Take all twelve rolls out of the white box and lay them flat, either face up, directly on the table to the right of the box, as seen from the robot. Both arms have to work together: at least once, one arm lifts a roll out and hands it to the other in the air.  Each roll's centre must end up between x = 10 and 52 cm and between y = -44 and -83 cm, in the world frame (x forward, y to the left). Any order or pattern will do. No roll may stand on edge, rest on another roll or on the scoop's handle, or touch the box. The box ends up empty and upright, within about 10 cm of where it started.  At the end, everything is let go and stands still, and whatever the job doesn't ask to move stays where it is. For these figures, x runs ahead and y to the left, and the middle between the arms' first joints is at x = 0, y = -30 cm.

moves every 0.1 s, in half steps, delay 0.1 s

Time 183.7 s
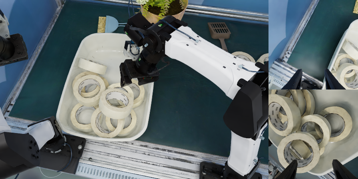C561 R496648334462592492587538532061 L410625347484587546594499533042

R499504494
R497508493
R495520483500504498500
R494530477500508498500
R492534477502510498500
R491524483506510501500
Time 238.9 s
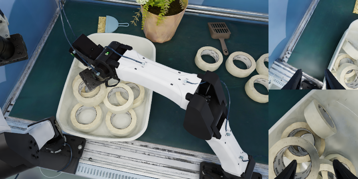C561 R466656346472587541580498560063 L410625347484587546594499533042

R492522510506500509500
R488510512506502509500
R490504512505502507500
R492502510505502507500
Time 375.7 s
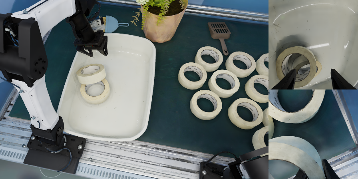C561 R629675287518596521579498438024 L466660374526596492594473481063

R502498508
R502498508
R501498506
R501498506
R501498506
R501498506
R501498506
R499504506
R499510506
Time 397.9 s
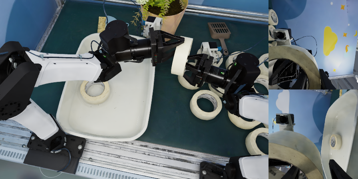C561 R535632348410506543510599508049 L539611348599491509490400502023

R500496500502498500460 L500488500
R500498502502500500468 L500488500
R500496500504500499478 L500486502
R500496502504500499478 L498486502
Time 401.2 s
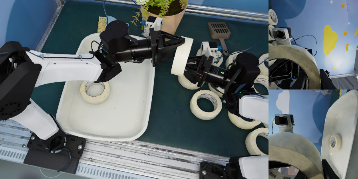C561 R535632348410505544511599511022 L539609347599488508488401500042

hold
R500506500493500503490 L501510504
R500506500492500502490 L503510504
R500506500492500502490 L497512505
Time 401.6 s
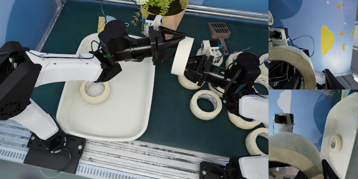C561 R535631348410504544511599513022 L539608347599486508486401500042

R500508500490500502490 L493514507499498506500
R502508502490500502490 L474514515499498506500
R505510503490502500490 L455514521499498506500
R517516513491510496490 L430516526499498506500
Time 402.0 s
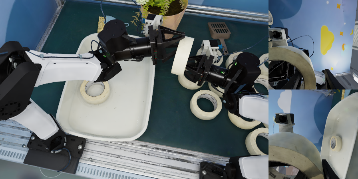C561 R535631348410504544511599513022 L537608349599486508486401501042

R528524521490518490490 L413516525501498506500
R549536531490528481490 L409514524503494507500
R566544538491536475490 L414520520503494514500
R553538531490528480490 L445528509499496515500
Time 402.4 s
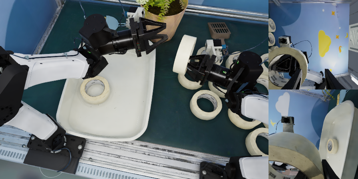C561 R540633352416509553519597512022 L523605356598484514484401496042

R551546523487528476490 L448536516500490520500
R554550518487526472490 L444546527501482526500
R552544515487524474490 L445552533499480529500
R559548511485524472490 L437550534500476531500
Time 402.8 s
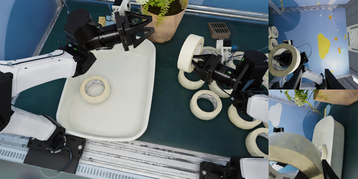C561 R548637356426520564532594508022 L513602360596486522488401490042

R562552504484524470490 L435554535498474533500
R555550500483522473490 L439556532496476531500
R558550493482520471490 L432554527498474533500
R561552486479520467490 L428556526497472535500
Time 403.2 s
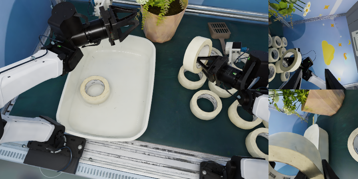C561 R557643357438532571546589500022 L503602365594493534498401485042

R554548486480516471490 L433552521496474533500
R557550477478516470490 L428552516497472535500
R557552469475514466490 L421554511497472537500
R551548468476512472490 L427550510496474533500
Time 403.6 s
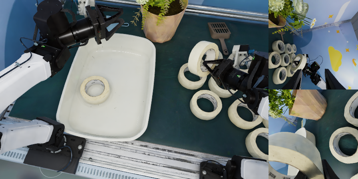C561 R566648355451546574560580491022 L491604369588502548512402482042

R553548459476510470490 L423548501497474535500
R554550451472508469490 L422552495495474536500
R548546452472506473490 L427552492492476534500
R545544447470504471490 L423554482491476536500
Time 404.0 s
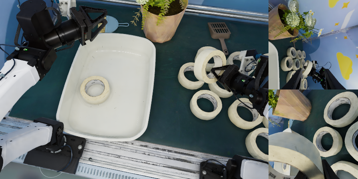C561 R575653351464558573572567482022 L478605369579510561526405482042

R545546438468502470490 L422558476489478537500
R539542438468502473490 L428560475488480535500
R539540429466500474490 L430562463487480537500
R536540422465498474490 L430568454485480538500
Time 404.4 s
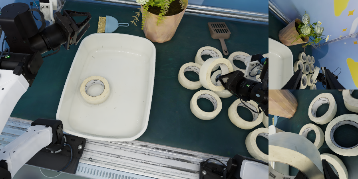C561 R581657345475570567581553475022 L466608367569518570540410485042

R534538424465498478490 L434566454484482536500
R532538412461496477490 L434568454481480538500
R530538403457494476490 L436570453477480539500
R522532412460494481490 L448568461476484535500
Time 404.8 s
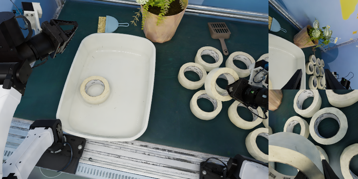C561 R588660336486581558588536470022 L455610361555528579555417491042

R518530405458492484490 L447566469474486535500
R519530397454492484490 L447564478473486538500
R514526402457492488490 L452556483476488533500
R508522395455490488490 L450558485472488536500
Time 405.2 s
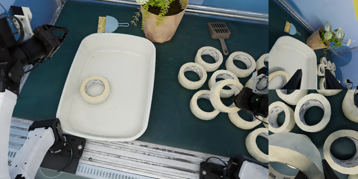C561 R593662325495589546593521470022 L446613360542538582567426501042

R505520387453488489490 L446560486471488538500
R502518394456488492490 L452554485472490534500
R501520386452488493490 L448554482468490537500
R498522380448486494490 L443554476467490539500
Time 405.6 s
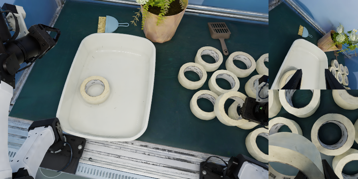C561 R596663314501594533596508473022 L439616360529549582577437511042

R492520396455488498490 L452548474470492534500
R488536407458490502490 L447552467464494537500
R486554415462490503490 L442552462461494540500
R482566426467494506490 L431550456455494543500
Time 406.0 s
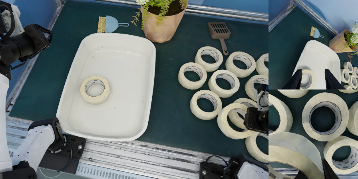C561 R598665305506598521598499479022 L430617360514560579585452521042

R480570437471498510490 L431552450451496544500
R481546455480500510490 L438552441447498541500
R483530467483502509490 L448550439448502536500
R484522468483504509490 L458546439453504529500
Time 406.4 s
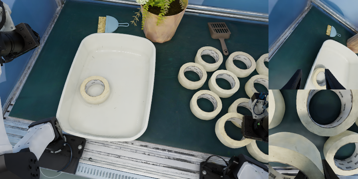C561 R598671301506598516598497482022 L418619358497572569591473532042

R481522465483504509490 L468544439456504525500
R478522461482504512490 L477540441459506520500
R478522459480504512490 L483534444464506515500
R478522459480504512490 L486532448466504513500
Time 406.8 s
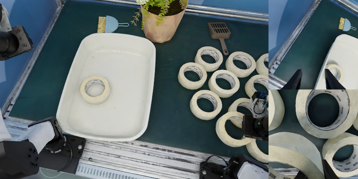C561 R598671302507598517598496482022 L413621355488579561593487534042

R478522459480504512490 L488532449467504510500
R478522459480504512490 L494532456471506506500
R478522459480504512490 L493530454471506506500
R476522460480504512490 L493528454471504506500
